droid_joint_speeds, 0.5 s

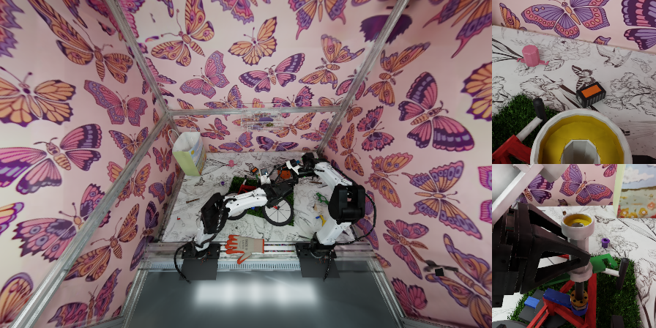R joints 3 103 81 -62 -75 -83, 333 -134 234, -1 97 -24, 100 1 1, 93. L joints -65 116 96 -48 -66 -66, 328 -24 207, 89 26 -37, 28 -96 1, 22. Camera -116 49 883, 64 1 -77, 0 -100 -2

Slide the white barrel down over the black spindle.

[0.00, 0.00, 0.00, 0.00, 0.00, 0.00, 0.00, 0.00, 0.02, -0.19, 0.22, 0.01, 0.03, 1.00]
